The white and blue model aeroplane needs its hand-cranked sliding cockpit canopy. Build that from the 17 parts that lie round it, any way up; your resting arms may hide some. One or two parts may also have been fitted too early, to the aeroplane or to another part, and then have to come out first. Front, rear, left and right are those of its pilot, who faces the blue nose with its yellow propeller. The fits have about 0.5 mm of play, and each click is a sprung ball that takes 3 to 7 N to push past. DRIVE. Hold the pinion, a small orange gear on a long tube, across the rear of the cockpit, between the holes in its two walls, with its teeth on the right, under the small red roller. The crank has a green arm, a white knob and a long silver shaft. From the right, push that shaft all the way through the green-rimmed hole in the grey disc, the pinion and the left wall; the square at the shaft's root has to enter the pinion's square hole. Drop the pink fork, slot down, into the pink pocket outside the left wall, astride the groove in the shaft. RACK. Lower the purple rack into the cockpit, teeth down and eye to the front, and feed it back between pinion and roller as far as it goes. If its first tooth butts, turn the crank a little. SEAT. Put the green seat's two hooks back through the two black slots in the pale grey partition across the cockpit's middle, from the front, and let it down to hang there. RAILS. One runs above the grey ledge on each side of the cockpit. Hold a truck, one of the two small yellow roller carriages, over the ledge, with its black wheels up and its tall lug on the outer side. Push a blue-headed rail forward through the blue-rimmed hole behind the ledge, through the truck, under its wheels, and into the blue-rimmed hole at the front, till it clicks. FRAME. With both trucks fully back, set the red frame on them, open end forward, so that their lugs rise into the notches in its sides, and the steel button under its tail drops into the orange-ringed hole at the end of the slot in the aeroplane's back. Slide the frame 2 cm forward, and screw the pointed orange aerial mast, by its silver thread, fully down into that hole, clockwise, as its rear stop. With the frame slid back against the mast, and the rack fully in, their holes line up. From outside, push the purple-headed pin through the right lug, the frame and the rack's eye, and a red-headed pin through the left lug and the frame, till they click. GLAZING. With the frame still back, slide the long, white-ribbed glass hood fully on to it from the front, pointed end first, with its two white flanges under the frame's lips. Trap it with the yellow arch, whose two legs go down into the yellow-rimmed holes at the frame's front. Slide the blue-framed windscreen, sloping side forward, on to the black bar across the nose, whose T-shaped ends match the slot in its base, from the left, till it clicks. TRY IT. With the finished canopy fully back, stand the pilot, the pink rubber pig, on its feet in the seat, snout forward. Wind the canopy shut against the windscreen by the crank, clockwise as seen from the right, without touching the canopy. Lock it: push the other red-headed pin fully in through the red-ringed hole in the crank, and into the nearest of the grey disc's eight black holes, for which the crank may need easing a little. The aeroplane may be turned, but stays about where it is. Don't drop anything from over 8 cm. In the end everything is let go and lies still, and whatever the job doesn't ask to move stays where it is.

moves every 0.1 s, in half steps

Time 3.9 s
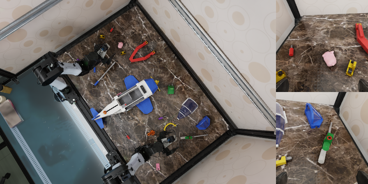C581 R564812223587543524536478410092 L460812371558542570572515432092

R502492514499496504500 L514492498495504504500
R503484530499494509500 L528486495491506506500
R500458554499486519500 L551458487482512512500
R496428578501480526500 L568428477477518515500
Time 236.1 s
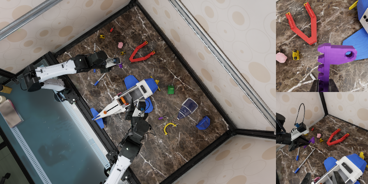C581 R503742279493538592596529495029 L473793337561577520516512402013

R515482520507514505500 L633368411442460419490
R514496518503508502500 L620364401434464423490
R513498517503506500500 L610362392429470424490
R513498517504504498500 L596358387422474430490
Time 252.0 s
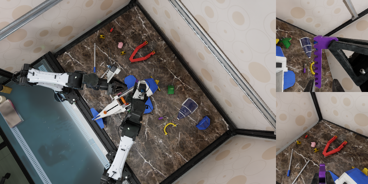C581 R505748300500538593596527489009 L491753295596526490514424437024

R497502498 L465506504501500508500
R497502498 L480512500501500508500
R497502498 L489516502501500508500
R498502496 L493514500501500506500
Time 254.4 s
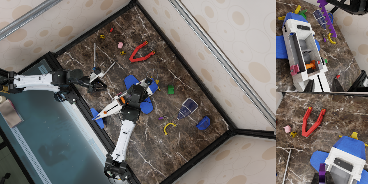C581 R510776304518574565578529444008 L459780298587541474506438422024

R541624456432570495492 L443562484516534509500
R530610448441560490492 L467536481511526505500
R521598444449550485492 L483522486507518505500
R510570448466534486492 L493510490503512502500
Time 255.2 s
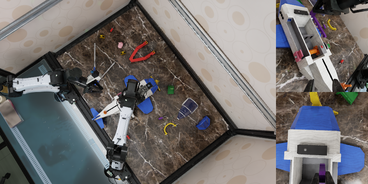C581 R512799294535589527555504417008 L454785296583545466498442418024

R503502495500504490492
R505498496500504490492
R505494496499502492492
R505490496499502492492
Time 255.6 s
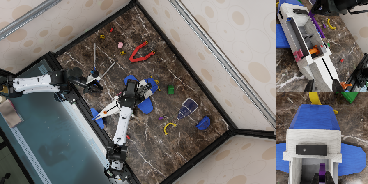C581 R511800294536589527555504416008 L454786296582545465497443418024

R505490496499502492492
R505490496499502492492
R505490496499502492492
R505490496499502492492
R505490496499502492492
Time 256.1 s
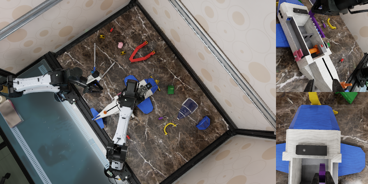C581 R512800294537589527555503416008 L454786296582545465497442418024

R505492496499502492492
R505492496
R503494495
R502494497
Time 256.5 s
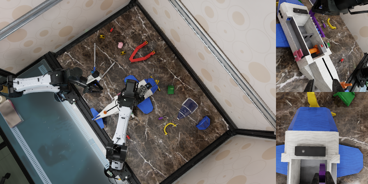C581 R512800294539588526554501416008 L454786296582545465497442418024

R501496498
R501496498
R500496497
R500496497
R500496497
R500496497
R500496497
R500496497
R500496497
R500496497
R500496497
hold
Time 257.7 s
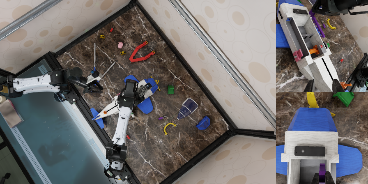C581 R512799294540588526554501416008 L454786296582545465497443418024

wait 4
R500504500
R500508500
R500514500
R498520499
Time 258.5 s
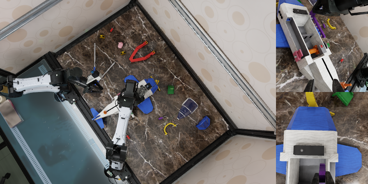C581 R512800293540588526554500416008 L454786296582545465497443418024

R499522502
R499520504
R498518506
R498518506
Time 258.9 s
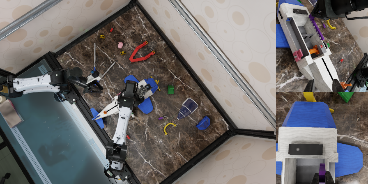C581 R512803293540588525554499416008 L454786296582545465497443418024

R498516506
R500516507
R500514507
R498518506
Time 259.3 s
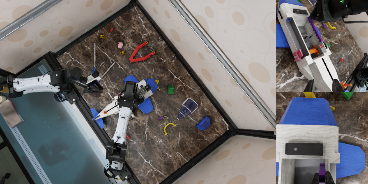C581 R511806292540588525554499416008 L454786296582545465497443418024

R498516506
R498516506
R500516507504502501492
R501516506
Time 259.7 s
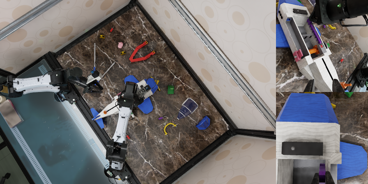C581 R511808292540588525554500416008 L454786296582545465497443418024

R500514507
R499516504
R499512504
R499510504
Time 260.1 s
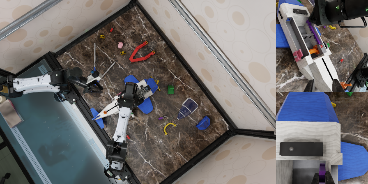C581 R511809292540588525553500415008 L454786296582545465497443418024

R499506504
R499506504
R499506504
R499506504
R499506504
R499506504
R499508504
R499508504
R499506502
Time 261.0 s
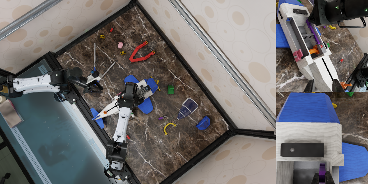C581 R511810293540588526553501415008 L454786296582545465497443418024

R499506502
R499506502
R499506502
R499506502
R499506502
R499506502
R500506500
R500506500
R498506499
R500504500
R500504500
R500504500
R500504500
R500504500
R500504500
R500504500
R500504500
R500504500
R500504500
R500504500
R499506502
R499506502497500498492
R499506502
R499506502
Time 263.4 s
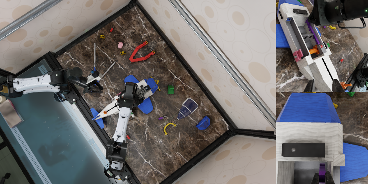C581 R511810293540588527553501415008 L454786296582545465497443418024

R500506500
R502506501
R502504501
hold
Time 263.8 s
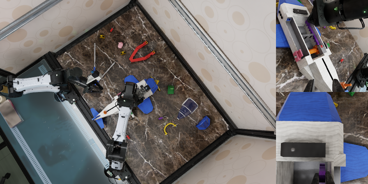C581 R511810293540588526553500415008 L454786296582545465497443418024

hold
hold
hold
hold
R500496503
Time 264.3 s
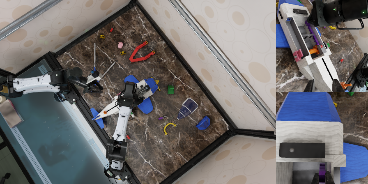C581 R511811293541588525553499415008 L454786296582545465497443418024

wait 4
R500494500503500500492
R501488498
R500482497507500500492
R500482497507500500492
R498484496507500500492
R495484494507500500492
R490484490507500500492
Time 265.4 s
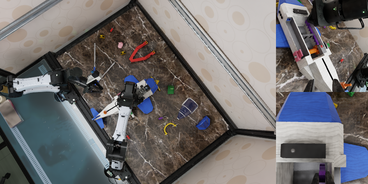C581 R511811293541588525553500415008 L454786296582545465497443418024

R485482487506500502492
R487478488507500500492
R487476488507500500492
R484480484507500500492
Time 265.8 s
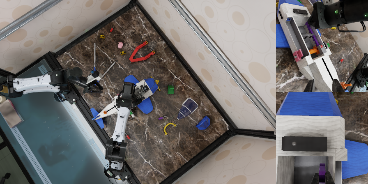C581 R509811292540588525553500415008 L454786296582545465497443418024

R486482482507500500492
R483482483507500500492
R482484484
R482484484
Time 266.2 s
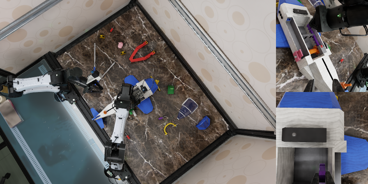C581 R506810291541588526553500415008 L454786296582545465497443418024

R483484483
R481484482
R481486482
R486488482503500502492
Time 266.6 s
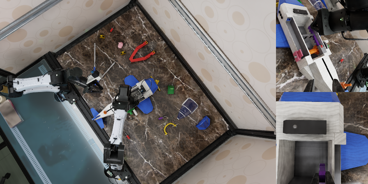C581 R504810289541587526553500415008 L454786296582545465497443418024

R491488481500500503492
R490488480
R484488478
R480488476
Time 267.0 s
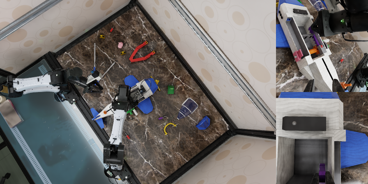C581 R503810289541588526553500415008 L454786296582545465497443418024

R479488475
R479490475
R480490473
R481490474
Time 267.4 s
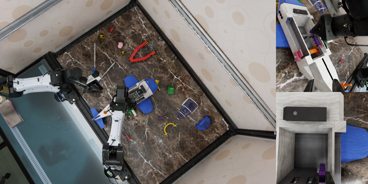C581 R501810287541588526553500415008 L454786296582545465497443418024

R481490474
R479492475
R479492475
R480492473
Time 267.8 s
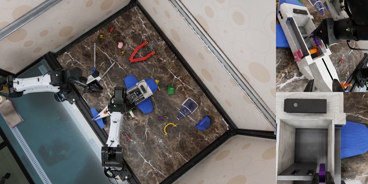C581 R498810285541588526553500415008 L454786296582545465497443418024

R481492474
R481492474
R481492474
R481492474
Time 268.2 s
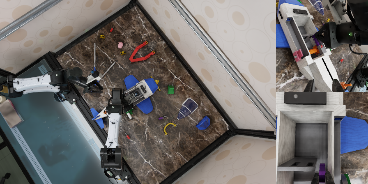C581 R496810284541588526553500415008 L454786296582545465497443418024

R481492474
R481492474
R481492474
R481492474
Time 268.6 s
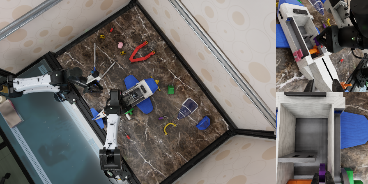C581 R493810282541587526553500415008 L454786296582545465497443418024

R481492474
R481494474
R481494474
R481494474
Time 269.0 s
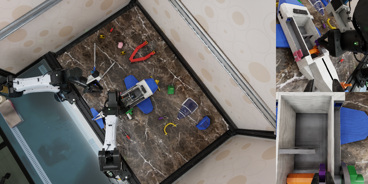C581 R491810281541587526553500415008 L454786296582545465497443418024

R486494478
R488494479
R490494480
R490498486
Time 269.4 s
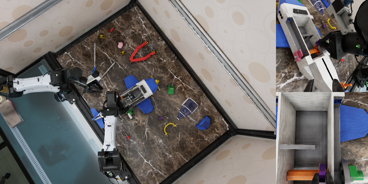C581 R490810280542587526553500415008 L454786296582545465497443418024

R491504489
R491506491
R491506491
R491506491
R491506491
R491506491
R491506491
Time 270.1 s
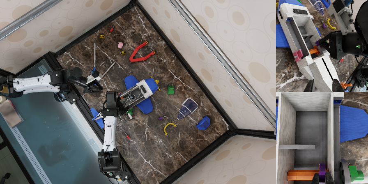C581 R490810280542587527553501415008 L454786296582545465497443418024

R500500500500500500492
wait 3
R503500502
R508500503
R508500503
R508500503
R508500503
R508500503
R508500503
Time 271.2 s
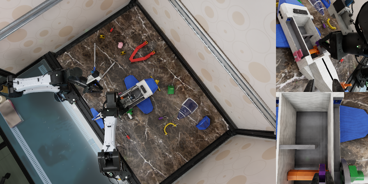C581 R490810280542587527553501415008 L454786296582545465497443418024

R505500503
R503500502
R503500502
R503500502
R502500504
R503500502
R502500504
R503500502
R503500502
R503500502
R503500502
R503500502
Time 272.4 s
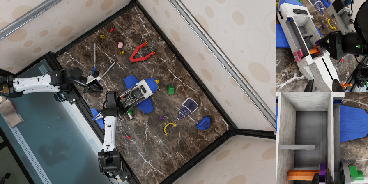C581 R490810280542587526553501415008 L454786296582545465497443418024

R503500502
hold
R502498504
R502498504
hold
R503498502
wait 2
R502498504503500500514
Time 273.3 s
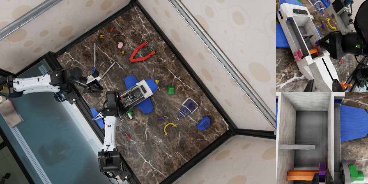C581 R490810280541587526553501415009 L454786296582545465497443418024

R502498504503500500508
R502498504503500500506
hold
hold
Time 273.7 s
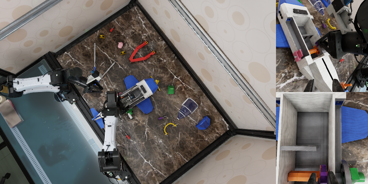C581 R490810281541587527554501416016 L454786296582545465497443418024

hold
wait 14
R496490495
R491480491
R483464486
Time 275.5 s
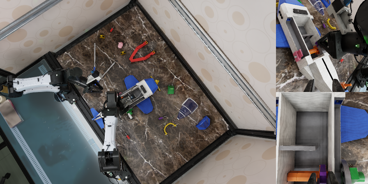C581 R490810280541587526553501415016 L454786296582545465497443418024

R477446484
R475436487
R476434493
R486450495
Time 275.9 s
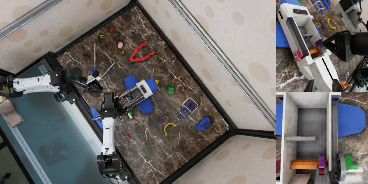C581 R487805278540588526553501415016 L454786296582545465497443418024

R493466495
R496474499
R496474502
R497472505505498496500
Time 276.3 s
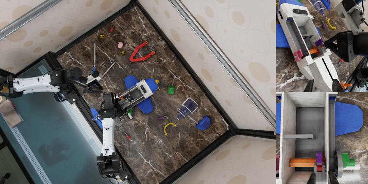C581 R487805277541588525552500415016 L454786296582545465497443418024

R497472505505498496500
R495472507505498496500
R495472507505498496500
R495472507507498497500
R495472507507498497500
R495472507507498497500
R495472507507498497500
R495472507507498497500
R495472507507498497500
R495474507507498497500
R498480506
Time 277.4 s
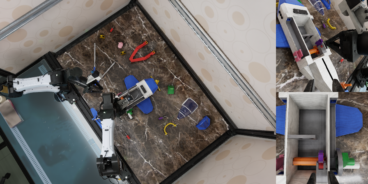C581 R486802277541587527553501415016 L454786296582545465497443418024

R500492503
hold
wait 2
R500482500
R500464500
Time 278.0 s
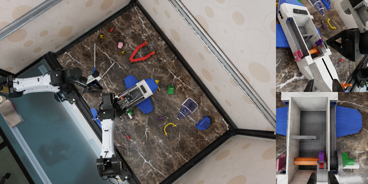C581 R486800278541587528553502415016 L454786296582545465497443418024

R526454521505510503500
R552454540510518507500
R591476558516530512500
R620510569516538516500
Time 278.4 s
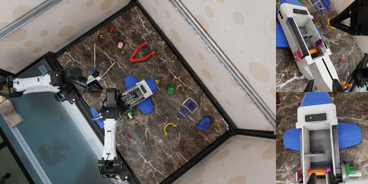C581 R496789285543584532544512411016 L454786296582545465497443418024

R633534568516538519500
R632536573522534518500
R633524568527532517500
R637516566531530515500
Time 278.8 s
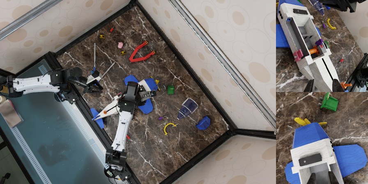C581 R519791293545584531523523405016 L454786296582545465497443418024

R644514557532528513500
R648520547532528511500
R639544536530524509500
R630564532529522508500
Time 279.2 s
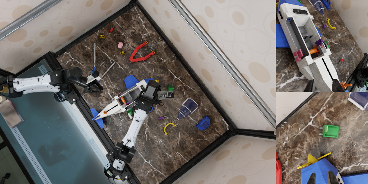C581 R543792296549580534505537407016 L454786296582545465497443418024

R583588528520512507514
R545604527513504507514
R521612530508498506510
R518614537505496506500
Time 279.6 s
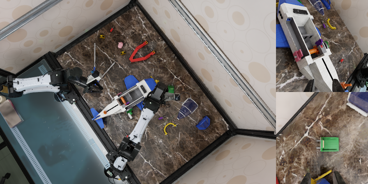C581 R552803298551579536500542409030 L454786296582545465497443418024

R520594537507496505500
R519576531505496503500
R514554522504496505500
R513544517
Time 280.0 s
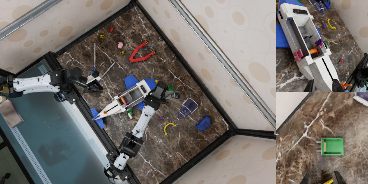C581 R553810301550578537500543410031 L454786296582545465497443418024

R512540511
R512534511
R510530510
R510528510
R510528510
R510528510
R510528510
R510528510
R510530510
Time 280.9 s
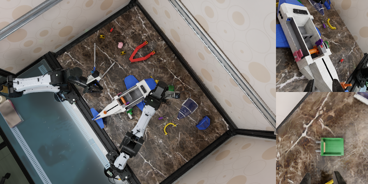C581 R554811302550578537500543410031 L454786296582545465497443418024

R510530510
R508526506
R505518506
R505516506
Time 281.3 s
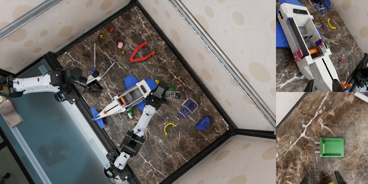C581 R554813302549579538500543410031 L454786296582545465497443418024

R505516506
R505516506
R504516505
R504516505
R505516506
R504516505
R504516505
R504516505
R504516505
R504516505
R505516503
R505516503
R503516502
R503516502
R503514502
R503514502
R503514502
R503514502
R503514502
